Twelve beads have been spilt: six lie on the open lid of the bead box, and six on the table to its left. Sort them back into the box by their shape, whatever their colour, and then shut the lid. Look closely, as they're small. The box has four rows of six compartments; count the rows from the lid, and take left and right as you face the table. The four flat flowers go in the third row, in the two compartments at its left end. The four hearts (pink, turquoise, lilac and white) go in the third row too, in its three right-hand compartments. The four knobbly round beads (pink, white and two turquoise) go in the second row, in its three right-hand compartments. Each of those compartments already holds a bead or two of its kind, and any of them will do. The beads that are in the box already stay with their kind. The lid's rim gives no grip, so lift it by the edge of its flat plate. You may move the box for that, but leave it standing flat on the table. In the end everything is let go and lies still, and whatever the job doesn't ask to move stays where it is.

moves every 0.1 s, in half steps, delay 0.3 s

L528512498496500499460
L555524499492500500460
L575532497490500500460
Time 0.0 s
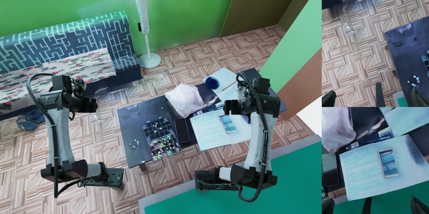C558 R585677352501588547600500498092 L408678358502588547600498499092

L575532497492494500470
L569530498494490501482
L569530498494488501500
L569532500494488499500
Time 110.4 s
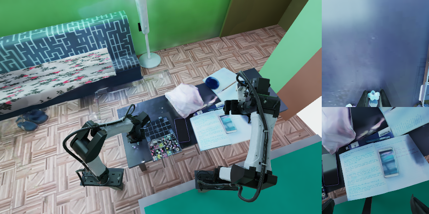C558 R586677352501588547600500497092 L461751341500600501598499521013

L572432475511500492490
L574440473510500490490
L575450468508496490490
L578456462507494493490
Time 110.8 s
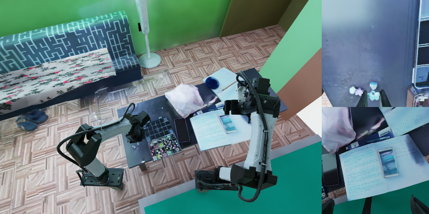C558 R586677352501588547600500497092 L463745338500600502598500520013

L562462473507494493490
L556474476503494493490
L552482473501494496490
L559484468
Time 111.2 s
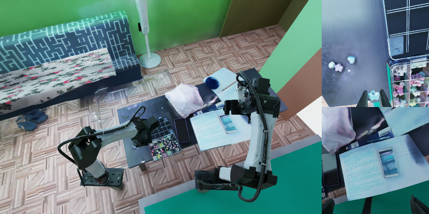C558 R586677352501588547600500497092 L473741331501600503598499518013

L557484470501496496490
L548486476499496496490
L545488479
L539490482499496496490
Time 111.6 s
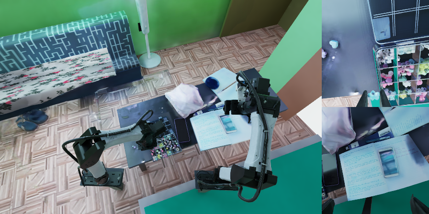C558 R586677352501588547600500497092 L479741326499600502598500519013

L538490484
L531488490
L527488492499498494490
L527490494499500494490
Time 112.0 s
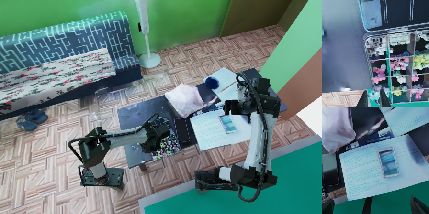C558 R586677352501588547600500497092 L483743323497600501598503521013

L527492494498500492490
L525494495500502492490
L525494493500502492490
L521498492500502492490
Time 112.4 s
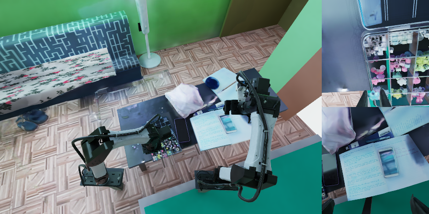C558 R586677352501588547600500497092 L483745323495600500597505522013

L518496490499502494490
L514494489
L512494487
L512492487
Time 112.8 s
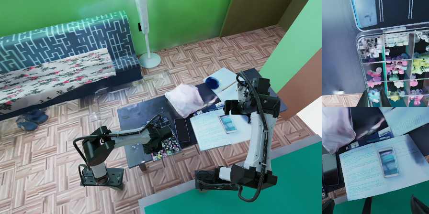C558 R586677352501588547600500497092 L485745323497600501598503522013

L512490487
L512490489
L509490494
L508490498
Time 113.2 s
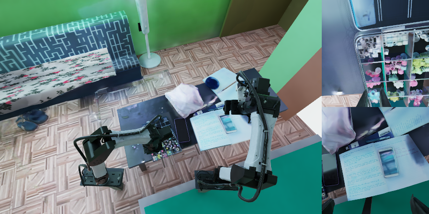C558 R586677352501588547600500497092 L485746323497600501598503521013

L509490502
L509490502
L507492503
L507492503
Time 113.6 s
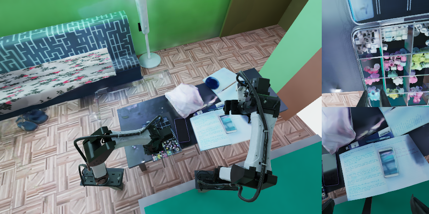C558 R586677352501588547600500497092 L485746322497600500598503521013

L505494503
L505494503
L502496502
hold
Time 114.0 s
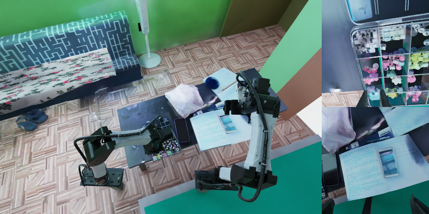C558 R586677352501588547600500497092 L486745322498600500598502521013

hold
hold
hold
hold
hold
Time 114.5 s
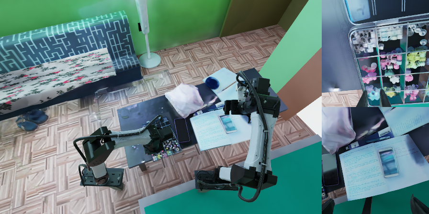C558 R586677352501588547600500497092 L486745322498600500598501521013

L500500500500500500514
L500500500500500500508
L500500500500500500505
hold
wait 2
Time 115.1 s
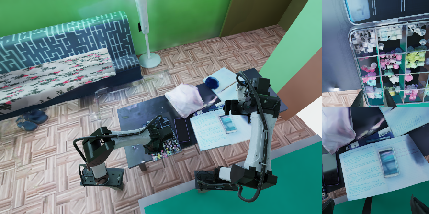C558 R586677352501588547600500497092 L486745322499600501598501521021

hold
L511480506504500491500
L523460512507500484500
L511446514505500487500
L493444516503500493500
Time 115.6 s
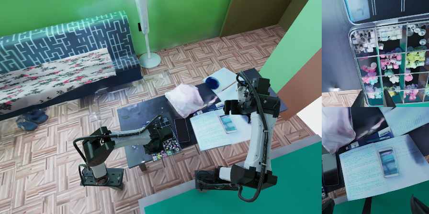C558 R586677352501588547600500497092 L487744322499600501598501521021

L458462525
L439478539
L429488543
L415510536500504508500
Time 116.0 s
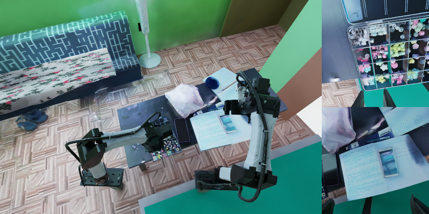C558 R586677352501588547600500497092 L487735323506600503597493521021

L406528531496506511500
L422530520494506511500
L430536516496508509500
L434540516496508509500
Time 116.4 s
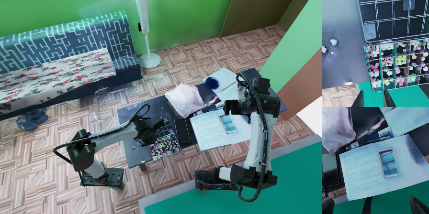C558 R586677352501588547600500497092 L479731330509599506597490524021

L434548517496506509500
L442550514496506509500
L452550506495506507500
L460548502495504507500
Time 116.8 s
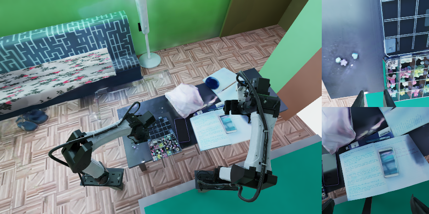C558 R586677352501588547600500497092 L470734335507600505597492523021

L467546499495504507500
L471544496494504509500
L474538493494502509500
L474540493494502509500
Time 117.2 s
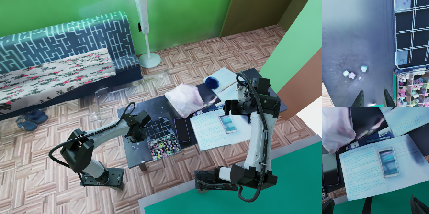C558 R586677352501588547600500497092 L466739337507600506597492522021

L474544491492500510500
L472546491492500512500
L474546491492500512500
L472548491492500512500
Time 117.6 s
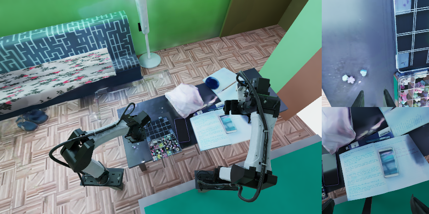C558 R586677352501588547600500497092 L466740338507600507597491521021

L471548490492500512500
L471542490492500512500
L471538490492500512500
L472534491492500512500
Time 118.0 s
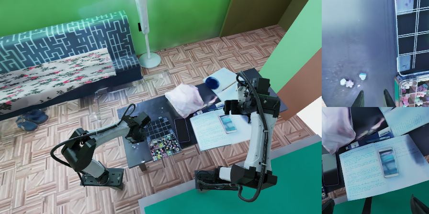C558 R586677352501588547600500497092 L466743338507599507597491521021

L472534491492500512500
L471534490492500512500
L471532490492500512500
L476526493494500509500
L487514498
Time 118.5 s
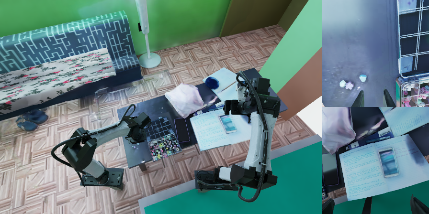C558 R586677352501588547600500497092 L465744338507600506598492521021

L494506501
hold
hold
hold
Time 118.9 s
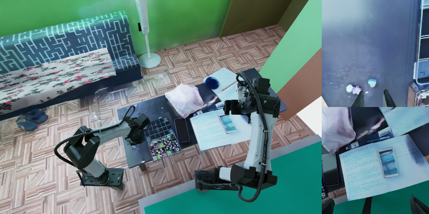C558 R586677352501588547600500497092 L462747336503600503598497521021

L498508498498500502500
L498514498496500503500
L498512498
L498512498496500503500
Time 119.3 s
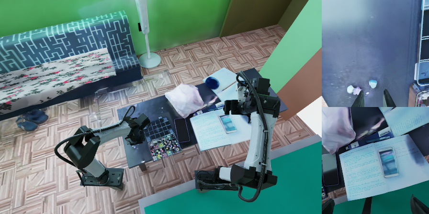C558 R586677352501588547600500497092 L462748337502600503598497521021

L500512500
L500512500
L500512498496500503500
L500514498
